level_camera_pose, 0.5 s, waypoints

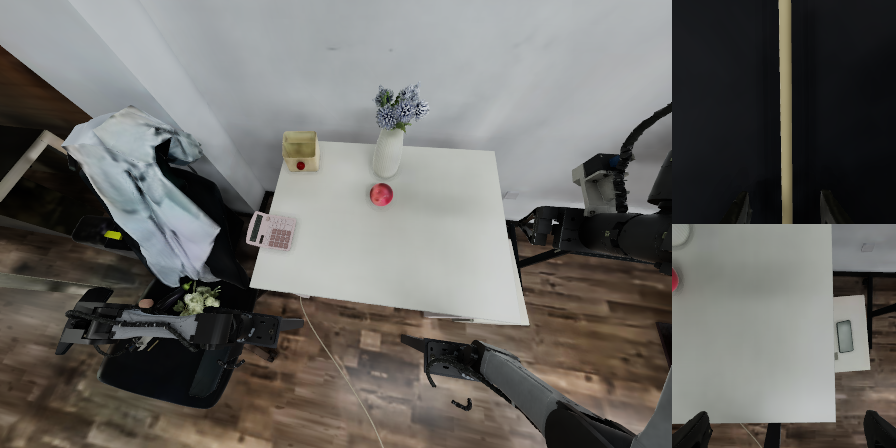R 370 419 159, 7 89 46, 99 0 -14, 93. L -780 1026 -37, -19 95 -23, -75 1 66, 43. Camera 741, -6 92 39, 100 7 0
R593605290507589546599500486093 L305757241481595477425501566043

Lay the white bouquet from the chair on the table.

L306758241481596479425500567030
